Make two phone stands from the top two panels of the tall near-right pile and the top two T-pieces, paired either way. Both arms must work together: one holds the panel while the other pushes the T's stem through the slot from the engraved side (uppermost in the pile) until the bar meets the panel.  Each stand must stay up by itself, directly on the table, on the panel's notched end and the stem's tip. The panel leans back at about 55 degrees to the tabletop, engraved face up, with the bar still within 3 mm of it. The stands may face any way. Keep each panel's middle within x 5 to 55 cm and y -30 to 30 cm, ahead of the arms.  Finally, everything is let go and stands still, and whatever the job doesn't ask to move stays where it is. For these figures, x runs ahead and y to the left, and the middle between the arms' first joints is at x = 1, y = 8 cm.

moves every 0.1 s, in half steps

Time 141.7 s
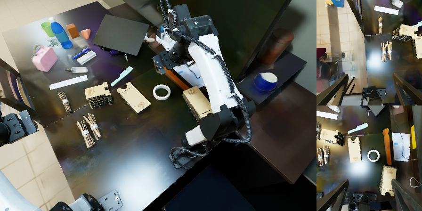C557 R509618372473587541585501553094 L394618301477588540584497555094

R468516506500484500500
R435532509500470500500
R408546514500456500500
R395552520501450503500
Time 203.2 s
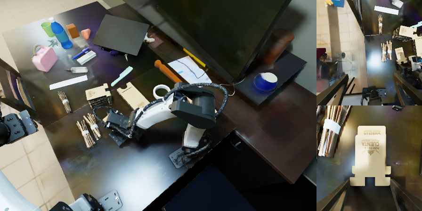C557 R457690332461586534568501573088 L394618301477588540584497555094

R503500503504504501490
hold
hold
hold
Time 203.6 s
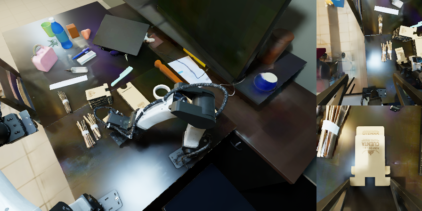C557 R457690332461585536569501572088 L394618301477588540584497555094

hold
hold
hold
hold
R500498500500500500514
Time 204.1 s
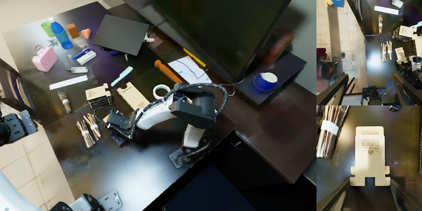C557 R457690332461585536569501572088 L394618301477588540584497555094

R500498500500500500507
R500498500500500500506
hold
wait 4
L521520512500498500500
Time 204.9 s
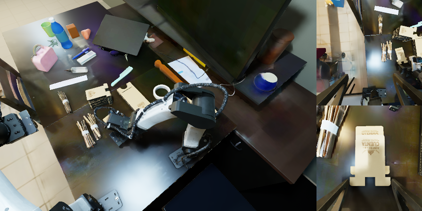C557 R457690332461585536569501572094 L394618301477589540584497554094

L544540524500496500500
R498452499 L560556534501492503500
R498408499 L558550534504486506500
R526386522496502501500 L549544537507480509500
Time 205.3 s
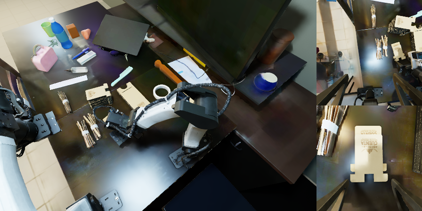C557 R458685332463585536569500572094 L406628306481591538586497551094

R554382545492506499500 L542544538509476510500
R594408559486510491500 L541546540510476508500
R611430559481508481500 L541546540510474508500
R613438547480502480500 L541544540512474508500
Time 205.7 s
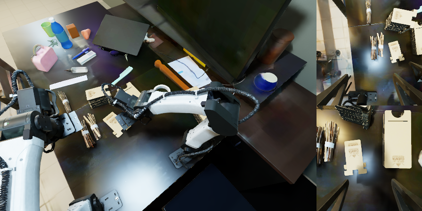C557 R470669344468587537577501564094 L417638312479591536585498553094

R611438540476498483500 L543544541512474508500
R618446534476496485500 L543546541512474508500
R621454529476496485500 L542548543510474508500
R625468517475494487500 L541556545508474507500
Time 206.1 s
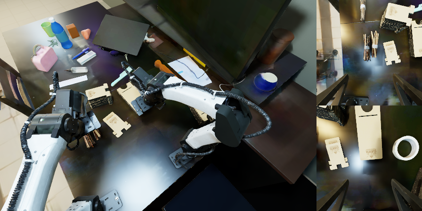C557 R489662354478593531583500556094 L428646317476590537582499557094

R625476513474494489500 L543562545506474506500
R624480508476494491500 L546562544508476507500
R620478509477492492500 L546560544508476507500
R617478510479492494500 L546560544508476507500
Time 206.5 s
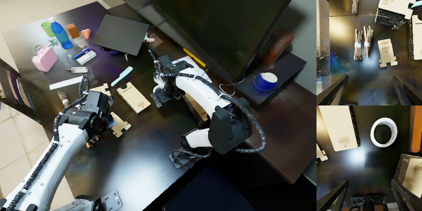C557 R512661359489597522587499549094 L438656324473590535579500561094

R616476514480490495500 L546560544508478507500
R615482516479490494500 L546564542508478507500
R613488517476490496500 L545566540508480507500
R610504514476490496500 L540572536506480506500
